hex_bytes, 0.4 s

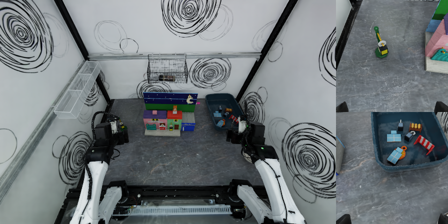R 377 662 401, 7 65 76, 100 -1 -8, 88. L -279 657 392, -9 64 76, 99 0 11, 88. Camera 890, 0 77 64, 100 0 0

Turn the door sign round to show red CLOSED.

80D7FA8107F380C80B0117FD7EA7FD81280D7F5000
